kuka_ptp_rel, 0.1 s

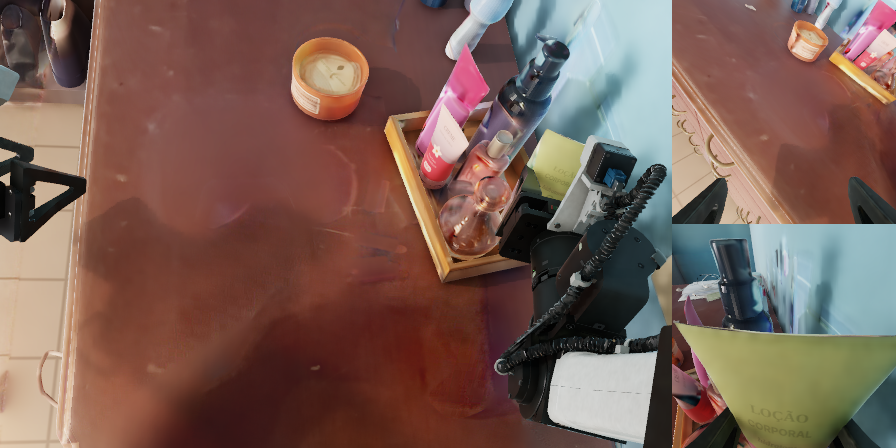R joints -16 90 19 60 -2 1, 378 -336 117, 95 -25 -20, -26 -97 -2, 58. L joints 10 101 53 -7 54 23, 397 163 94, 48 -74 -48, -64 -67 38, 85. Camera 7 6 699, 48 -17 -86, -8 -99 15

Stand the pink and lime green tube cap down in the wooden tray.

R: PTP_REL {A1 -0.10, A2 0.00, A3 0.01, A4 -0.18, A5 0.05, A6 0.09}
R: GRIP(87.1)
L: GRIP(85.3)
